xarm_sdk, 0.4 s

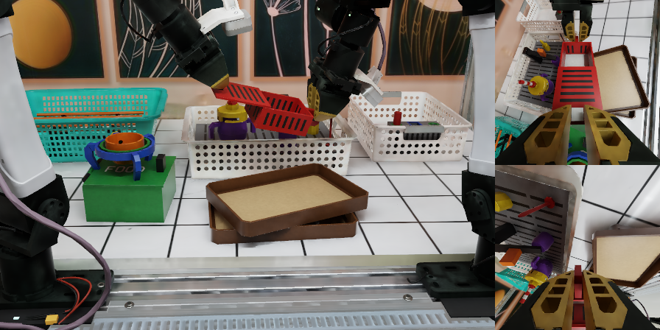R 336 -115 140, 12 34 -93, -95 -23 -21, 9. L 277 60 218, 29 -56 -78, -95 -22 -21, 14. Camera -572 51 403, 93 -4 -37, -4 -100 0
right.set_servo_cartesian([335.8, -115.2, 140.2, -167.4, 16.9, -72.6])
right.set_gripper_position(81)
left.set_servo_cartesian([276.7, 59.8, 218.3, -165.1, -36.4, -86.2])
left.set_gripper_position(125)

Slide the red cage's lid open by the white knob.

right.set_servo_cartesian([334.7, -117.5, 136.4, -168.4, 15.8, -72.7])
right.set_gripper_position(0)
left.set_servo_cartesian([277.2, 56.1, 215.2, -165.5, -36.2, -86.0])
left.set_gripper_position(0)
